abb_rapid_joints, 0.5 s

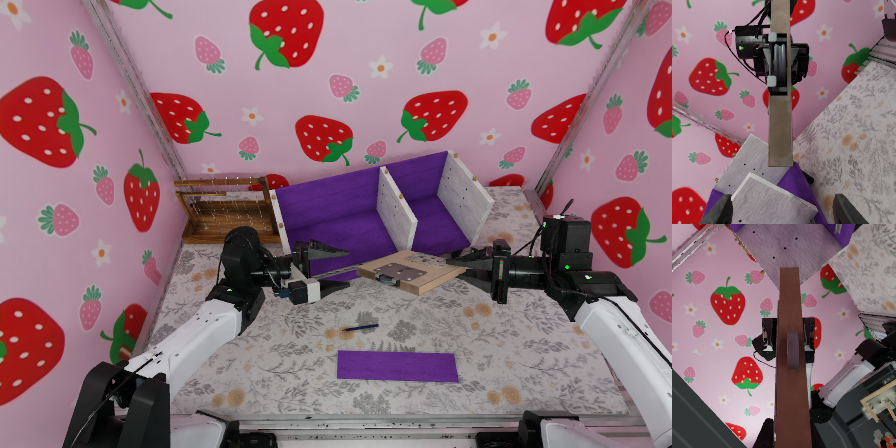R joints -1 65 53 -28 -76 88, 252 -143 292, 20 97 -16, -61 0 -79, 15. L joints -17 76 42 31 72 55, 259 59 283, 2 -100 -1, -61 0 -79, 58. Camera -94 55 836, 64 2 -77, 0 -100 -3
T_ROB_R: MoveAbsJ [-0.7,64.7,53.3,-28.0,-75.8,87.6], vmax, fine, tool0;
T_ROB_R: g_MoveTo 14.8;
T_ROB_L: MoveAbsJ [-17.2,76.0,42.1,31.3,72.1,55.0], vmax, fine, tool0;
T_ROB_L: g_MoveTo 58.3;

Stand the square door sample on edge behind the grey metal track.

T_ROB_R: MoveAbsJ [-0.7,64.7,53.2,-28.4,-75.3,87.4], vmax, fine, tool0;
T_ROB_R: g_MoveTo 0.0;
T_ROB_L: MoveAbsJ [-16.5,75.7,41.5,33.7,73.4,53.6], vmax, fine, tool0;
T_ROB_L: g_MoveTo 59.2;
